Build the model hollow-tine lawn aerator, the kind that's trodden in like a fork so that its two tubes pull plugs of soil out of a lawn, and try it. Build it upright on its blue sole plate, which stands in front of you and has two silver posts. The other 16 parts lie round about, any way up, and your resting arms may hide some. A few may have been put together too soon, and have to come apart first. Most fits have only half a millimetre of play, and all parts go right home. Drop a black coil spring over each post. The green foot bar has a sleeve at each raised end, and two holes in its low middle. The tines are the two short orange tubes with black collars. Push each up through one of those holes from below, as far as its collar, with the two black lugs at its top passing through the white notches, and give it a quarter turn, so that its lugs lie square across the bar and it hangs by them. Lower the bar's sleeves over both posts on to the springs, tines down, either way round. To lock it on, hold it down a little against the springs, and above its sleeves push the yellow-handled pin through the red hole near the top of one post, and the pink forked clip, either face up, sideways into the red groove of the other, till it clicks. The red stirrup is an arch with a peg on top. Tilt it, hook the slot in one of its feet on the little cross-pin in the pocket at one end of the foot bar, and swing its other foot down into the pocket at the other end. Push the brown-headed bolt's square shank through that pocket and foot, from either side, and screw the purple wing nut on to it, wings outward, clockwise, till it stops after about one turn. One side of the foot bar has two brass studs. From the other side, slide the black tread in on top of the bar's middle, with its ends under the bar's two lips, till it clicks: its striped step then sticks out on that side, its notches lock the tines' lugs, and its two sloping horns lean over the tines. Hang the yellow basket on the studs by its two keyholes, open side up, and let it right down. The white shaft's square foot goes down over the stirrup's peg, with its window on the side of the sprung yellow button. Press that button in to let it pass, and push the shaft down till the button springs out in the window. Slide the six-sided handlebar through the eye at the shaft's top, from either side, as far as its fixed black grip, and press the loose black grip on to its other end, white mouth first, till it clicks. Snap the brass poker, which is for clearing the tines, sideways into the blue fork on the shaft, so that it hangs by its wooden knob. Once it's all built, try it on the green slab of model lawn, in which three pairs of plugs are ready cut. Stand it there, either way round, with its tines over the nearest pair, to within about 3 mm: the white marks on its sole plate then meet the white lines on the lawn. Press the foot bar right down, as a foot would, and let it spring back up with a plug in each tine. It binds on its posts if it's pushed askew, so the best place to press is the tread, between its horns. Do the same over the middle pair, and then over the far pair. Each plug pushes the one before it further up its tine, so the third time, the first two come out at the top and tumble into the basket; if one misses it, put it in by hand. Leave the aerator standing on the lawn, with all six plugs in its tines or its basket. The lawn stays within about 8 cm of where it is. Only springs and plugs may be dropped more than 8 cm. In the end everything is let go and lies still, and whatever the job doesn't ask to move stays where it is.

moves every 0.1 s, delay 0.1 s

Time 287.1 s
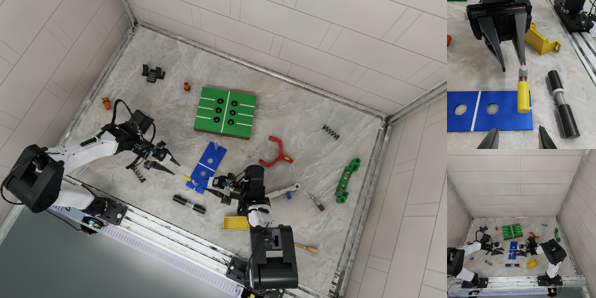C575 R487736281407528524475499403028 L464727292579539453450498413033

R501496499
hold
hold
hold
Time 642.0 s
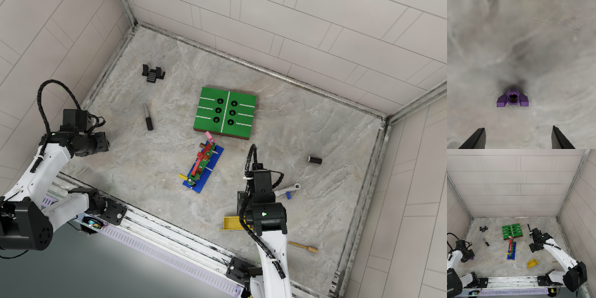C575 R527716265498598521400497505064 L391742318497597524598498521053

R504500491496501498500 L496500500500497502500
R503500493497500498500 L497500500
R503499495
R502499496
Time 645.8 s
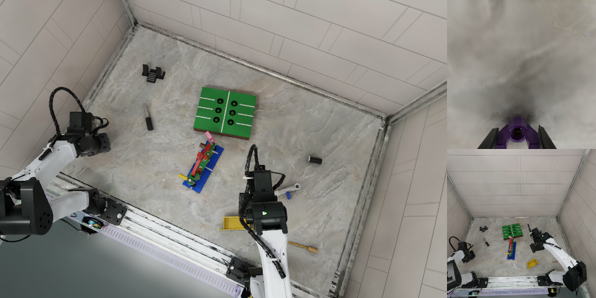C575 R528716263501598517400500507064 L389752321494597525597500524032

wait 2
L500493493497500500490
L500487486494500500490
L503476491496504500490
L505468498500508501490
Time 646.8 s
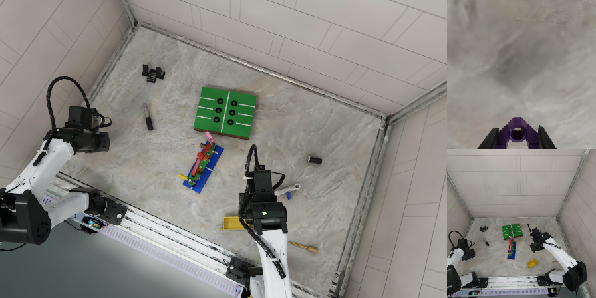C575 R528716263501598517400500507064 L396742319498598521600503500032

L562488471497567503490
L560487467498568503490
L554486462499567502490
L551486458500567501490
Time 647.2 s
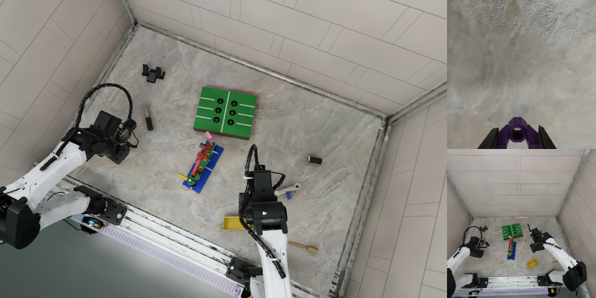C575 R528716263501598517400500507064 L416740310507599515576504435032

L543487456500561500490
L537487457500556500490
L530488461501549499490
L526489464501545498490
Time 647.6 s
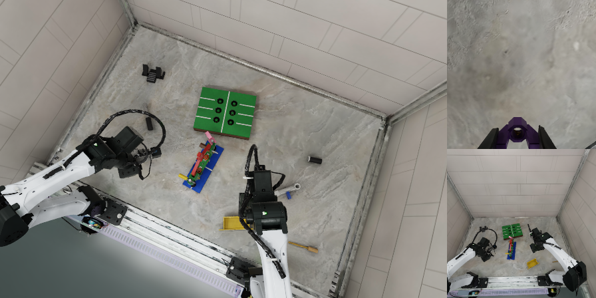C575 R528716263501598517400500507064 L430737297512599507522504403032

L527491465501543496490
L531492465500542494490
L543495463499543492490
L553499461498543490490
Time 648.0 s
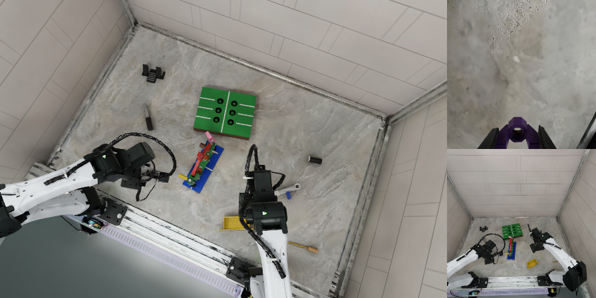C575 R528716263501598517400500507064 L438735286516599501477505403032

L554508463496536492490
L552512468495528492490
L545512475495520492490
L540511479496515492490
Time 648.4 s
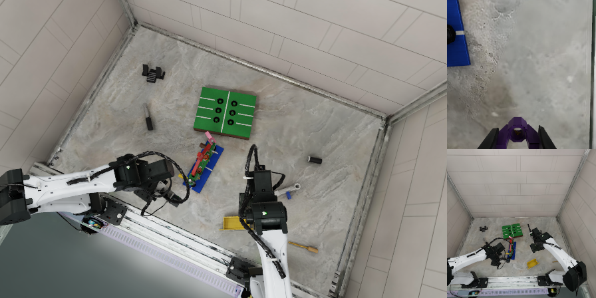C575 R528716263501598517400500507064 L450739275515598490445500417032

L534509482496512492490
L530508483497510493490
L528508485497509492490
L528508487498507491490
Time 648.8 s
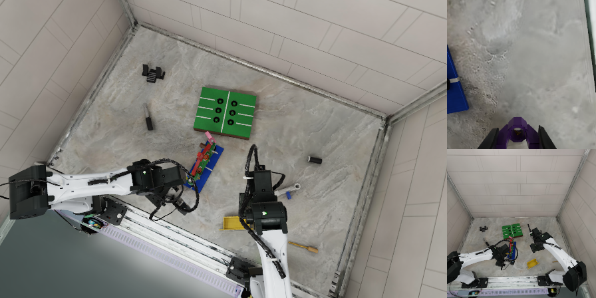C575 R528716263501598517400500507064 L458744271516598486436499424032

L520514490498505493490
L512520491498504496490
L504520491497503499490
L497520491497503501490
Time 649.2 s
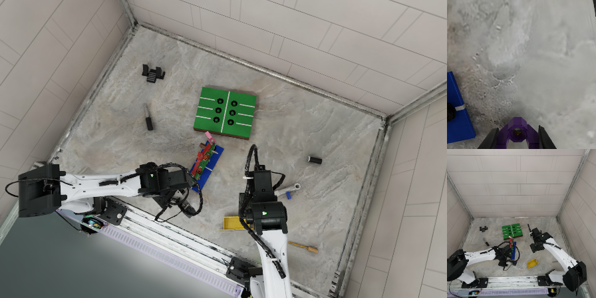C575 R528716263501598517400500507064 L463748270519597485433501426032

L498512491497503500490
L499507492498502499490
L500503492498502498490
L499503492498502499490
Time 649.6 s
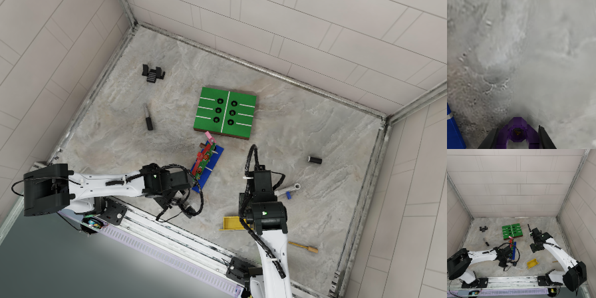C575 R528716263501598517400500507064 L462751270517597484432500426032

L499503492498502499490
L499503492498502499490
L499502493
L499502495
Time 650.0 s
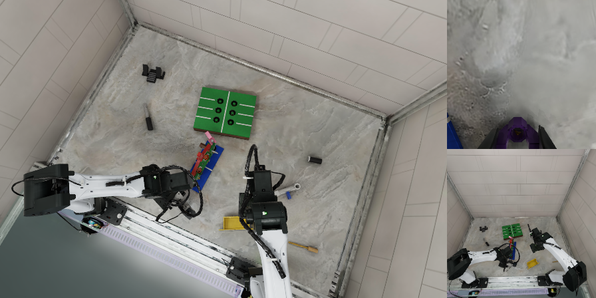C575 R528716263501598517400500507064 L462752269518597484432500427032

L498502496
L498502497
L497502497
L497502498
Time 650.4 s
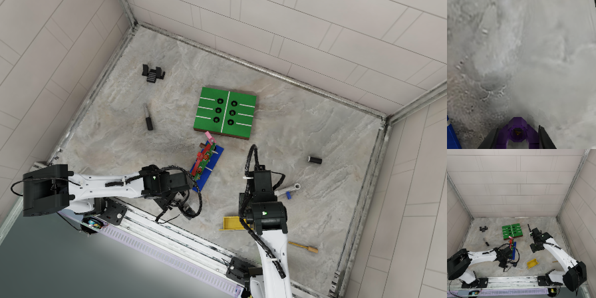C575 R528716263501598517400500507064 L463752268519597483431501427032

L497502498
L497502498
L497502499
L497502499
L497502499
L497502499
L497502499
L497502499499500501519
L497502499499500501519
L497502499499500502517
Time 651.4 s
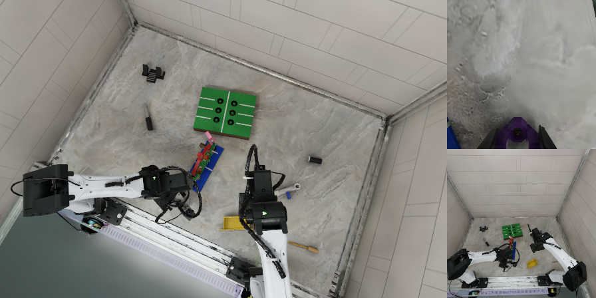C575 R528716263501598517400500507064 L462752267519597482431500428040

L503497503
L506495504
L507494504
L506495504
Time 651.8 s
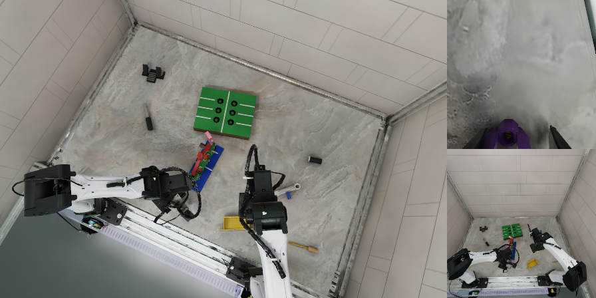C575 R528716263501598517400500507064 L461753267517597481431498428049

L504496504
L502498503
L501499502
hold
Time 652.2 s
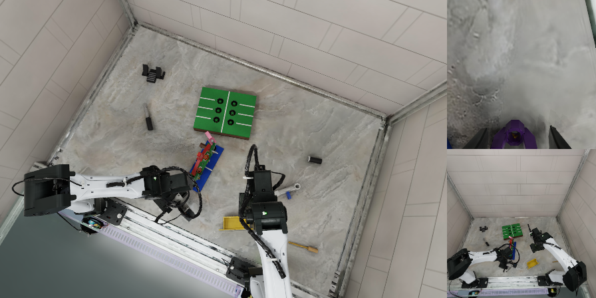C575 R528716263501598517400500507064 L462752267518596481431499428049

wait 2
L498491503502499496500
L497483505503498492500
L493473507504496488500
L489470509504494487500
L481476515504486492500
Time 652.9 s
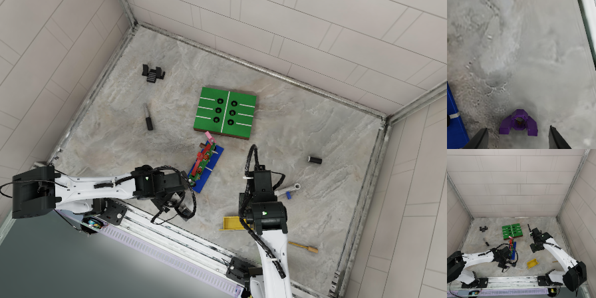C575 R528716263501598517400500507064 L462746268527595484432507427049

L474484519504479498500
L475488525502475501500
L479489530500473502500
R489499501499497501500 L484490532498473501500
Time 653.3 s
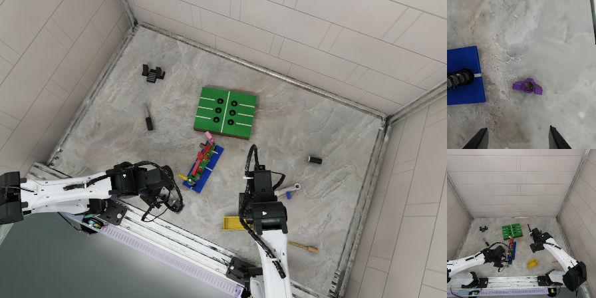C575 R528716263501598517400500507064 L457739274534594493445514417049

R478499502497493501500 L488488531497474501500
R457498505495485501500 L492483530497475498500
R442496507494480500500 L494479532497474497500
R434496506495477500500 L492477534497473496500
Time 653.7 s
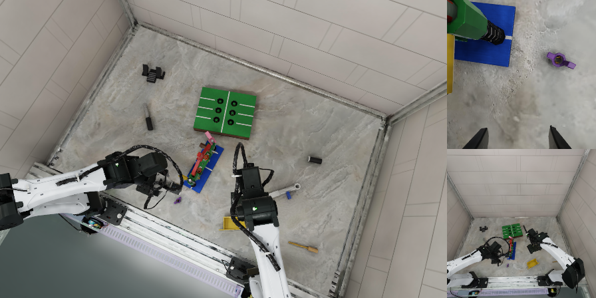C575 R520716265500599514400500495064 L453736284533594499468510406049

R434498502495478499500 L490477534497473496500
R443501499496481499495 L486476535495470496500
R449503498496484498495 L482475536494467496500
R454507498497486498500 L474469542493461494500
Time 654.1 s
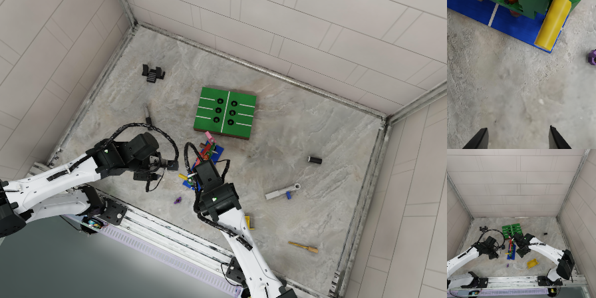C575 R498716267497599510405500468061 L449730296534594506497508400049

R455509499498486498500 L467464546493456493500
R457512500498487497500 L460460551495454491500
R458514503499488497500 L457459552497454491500
R460516504500489498500 L462466549499462492500
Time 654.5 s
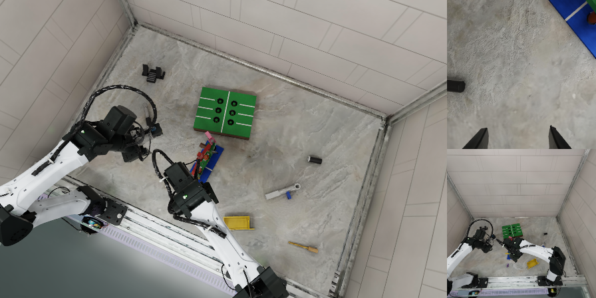C575 R483721265499600505412501453059 L438719313534592519542503410049

R463519504500489498500 L469473546500469494500
R467519504501489498500 L482486536499480497500
R469519505501489499500 L490496528498487499500
R472519505501489500500 L496500516498493499500
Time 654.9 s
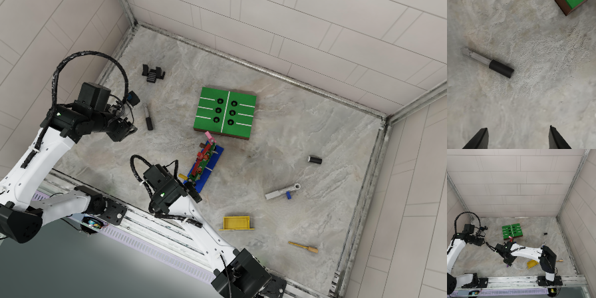C575 R471728265500600503418502443059 L428711328530591529568501427049

R473520506501488501500 L498499509500495499500
R478521508501488502500 L499497505501497498500
R481523509500488503500 L500496504501497498500
R489522508499491502500 L500496504501498498500
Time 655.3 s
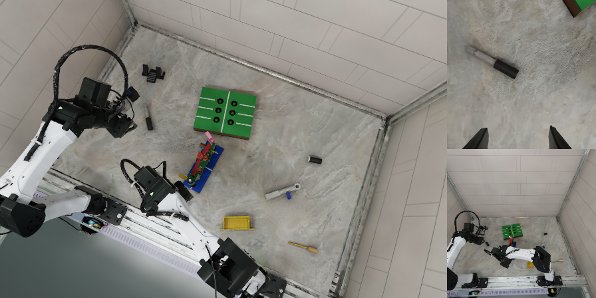C575 R464735267500600503424502435059 L427712330529592528571500429049

R496521505498493500500 L500496504502498498500
R500515502498496499500 L500497503
R501510499498497499500 L501498502
R502507498498498499500 L502498502
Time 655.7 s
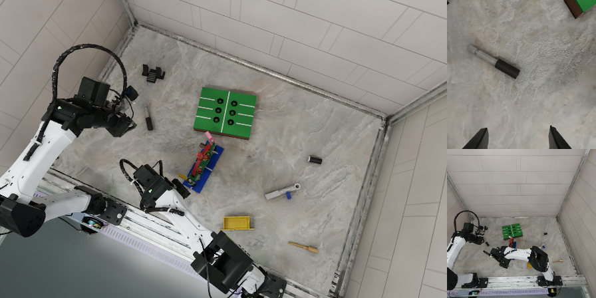C575 R462739269499600503428501430059 L427711330529591529572499430049

R503506498498498499500 L502498502
R503506497497499499500 L501498502
R504506497497499498500
R504506497
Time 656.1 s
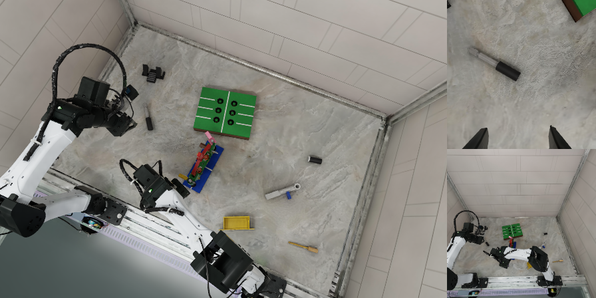C575 R461740269498600503429501429059 L427711331529591530572499431049

R504504498
R502501499
L500502499
L500502499
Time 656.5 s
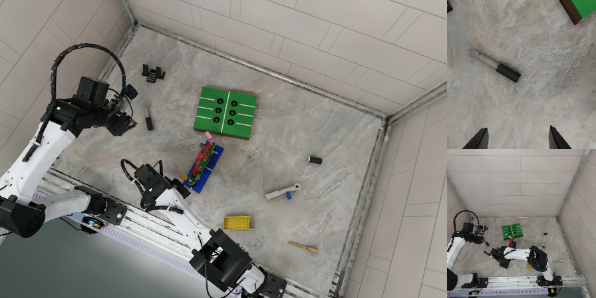C575 R462741269499600501430500429059 L427710331530590531572500431049

L500502499
L500502499
R497509501501500501500 L500502499
R493518503503500503500 L499502499
R495524502502500502500 L500501499
R496526501501500501500
R496520501
R497516499501500501500
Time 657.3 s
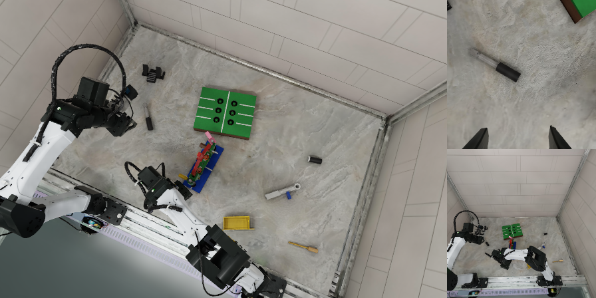C575 R463748268501600500430500429059 L427711331530591530572500431049

R497509500
R496505502
R496502502
R496501501
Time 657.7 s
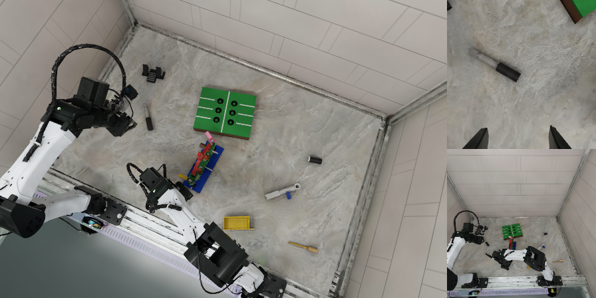C575 R463751268501600500430500429059 L427711331530591530572500431049

R497501500
R497501500
R498501500
hold
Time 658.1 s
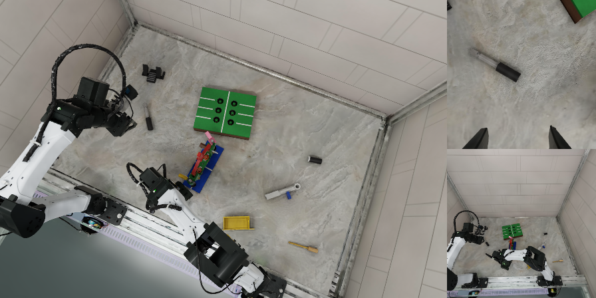C575 R463751268500600500430500429059 L427711331530591530572500431049

hold
R499500500500500500460
R500500500500500500460
R500500500500500500460
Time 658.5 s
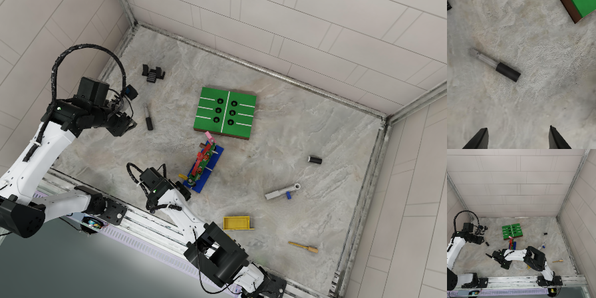C575 R462752268500600501430500429036 L427711331530591530572500431049

R500499500500500500470
R500500500500500500470
R500500500500500500470
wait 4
R503489496498500498490 L517501499501514498500
R507480492496500496490 L535501498502529495500
